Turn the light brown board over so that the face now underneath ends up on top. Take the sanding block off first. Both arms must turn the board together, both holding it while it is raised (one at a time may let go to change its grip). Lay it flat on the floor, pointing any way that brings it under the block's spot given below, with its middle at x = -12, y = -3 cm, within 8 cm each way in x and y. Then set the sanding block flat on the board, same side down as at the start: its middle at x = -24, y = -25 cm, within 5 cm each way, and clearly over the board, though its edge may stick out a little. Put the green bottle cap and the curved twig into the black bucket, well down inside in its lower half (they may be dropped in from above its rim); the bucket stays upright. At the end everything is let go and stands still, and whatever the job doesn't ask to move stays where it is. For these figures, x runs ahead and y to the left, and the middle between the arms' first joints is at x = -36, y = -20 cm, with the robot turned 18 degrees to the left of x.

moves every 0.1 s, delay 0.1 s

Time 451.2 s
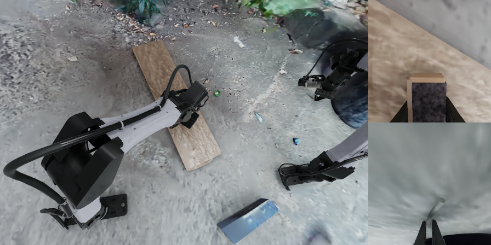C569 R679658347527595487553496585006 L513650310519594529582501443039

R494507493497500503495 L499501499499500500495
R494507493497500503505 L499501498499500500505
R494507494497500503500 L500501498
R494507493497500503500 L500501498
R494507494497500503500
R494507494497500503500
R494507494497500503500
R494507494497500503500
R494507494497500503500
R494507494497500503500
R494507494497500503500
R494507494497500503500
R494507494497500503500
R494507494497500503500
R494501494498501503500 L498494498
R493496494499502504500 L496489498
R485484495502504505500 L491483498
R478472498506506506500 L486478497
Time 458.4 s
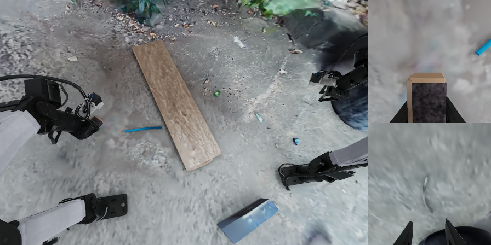C569 R670643343504600502544497590039 L424641292512596523584502446039

L504517488495502494500
L504517488496502494500
L505517489496502494500
L508515488496502494500
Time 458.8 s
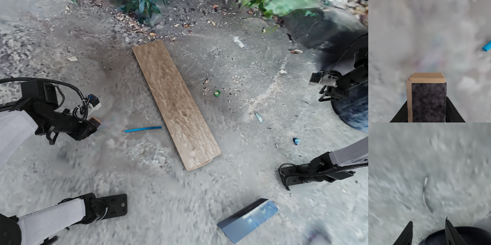C569 R670643343504600502544497590039 L421643292512597523584502446039

L510514488496501494500
L511513489496501494500
L511512489496501494500
L511511489496501494500
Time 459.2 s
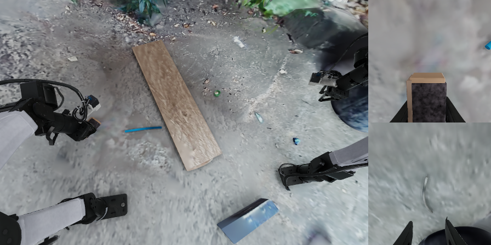C569 R670643343504600502544497590039 L421644292512597523584502445039

L511511490496501494500
L509509492497500495500
L506506494498500497500
L503503497
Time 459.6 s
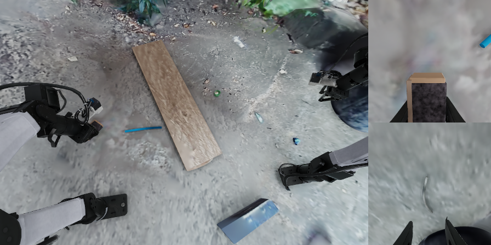C569 R670643343504600502544497590039 L423646290516597520583497445039

hold
hold
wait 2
R500507499499500500500 L499503498499500500500
R499514497498500500500 L499507496498500500500
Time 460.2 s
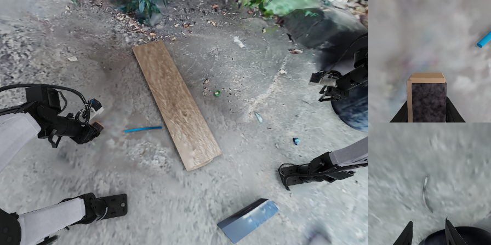C569 R670643343504600502544496590039 L423647289518596520583496445039

R498523495496499501500 L499510494497500500500
R497528493494499502500 L498510494
R498522494495499501500 L498507496498500501500
R498518496497499501495 L498507496
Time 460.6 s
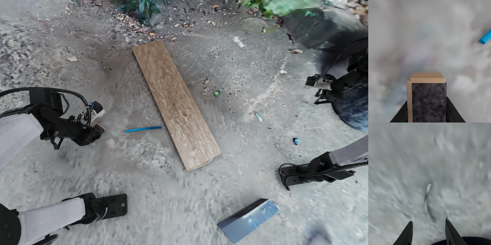C569 R669651341503600498544501590040 L424650287519597517584494445039

R499515499499499500495 L497507497498500501500
R499516499 L497507496
R499513497 L497505497
R499511498 L497505498
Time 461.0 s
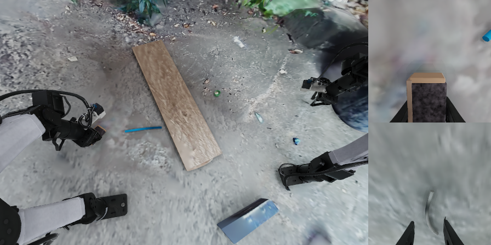C569 R669655341503600498544501590035 L424652286519597515584492446039

R500509499 L497505499
R500508499 L497504499
R499507498 L497504499
R499507498 L497504499
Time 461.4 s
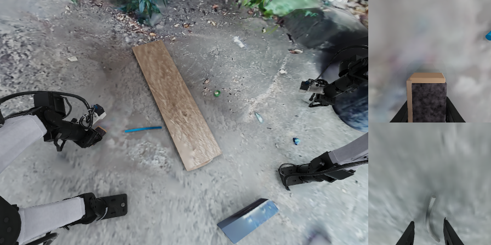C569 R669657341503600498544501590035 L424653286519597516584492446039

R499508499 L497504499
R499508499 L497504499
R499508498 L497504499
R499509498 L497504499
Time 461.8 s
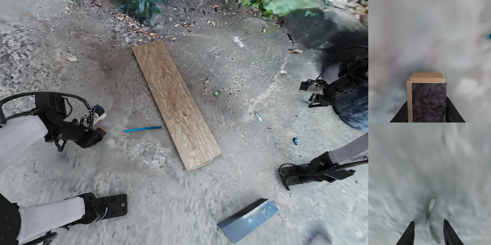C569 R669657341503600498544500590035 L424654286519597516584492446039

R499509498498499500495 L498503499499501502526
R499509498498499500495 L497502499499501502526
R499509497498499500490 L497502499499501502514
R499509496498499500490 L497501499
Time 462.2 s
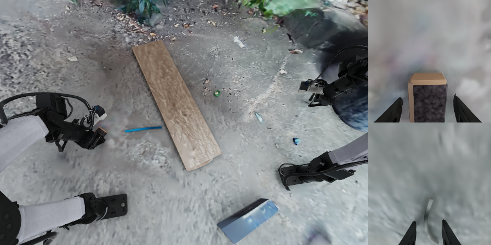C569 R669657342503600499544499590029 L424655286519597515584492446064

R498509496498499500490 L497501499
R499508496498499500490 L497501499
R498508496497499500491 L498500500
R499508497497499500493 L498500500
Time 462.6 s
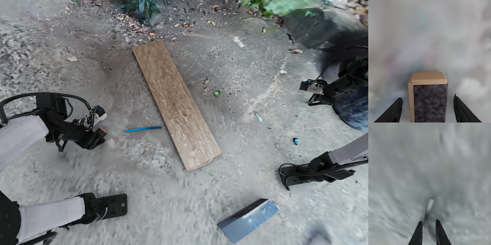C569 R669657341503600499544499590014 L423655286518597515583493445064

R499508497498499500494
R499507497498499500495
R499508497498499500495
R499508497498499500495
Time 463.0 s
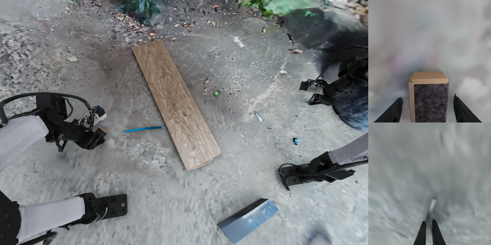C569 R669657341503600499544499590007 L423655286518597515583493445064

R499508497498499500495
R499507497498499500505
R499508497
R499507497
R499507497
R499508497
R499507497
R499507497
R499507497
R499507497
R499507497
R499507497
R499507497
R499507497
R499503497 L500493501
R499498498 L500487501
R499493498499500501500 L500480502
R499488499 L500475505503499500500
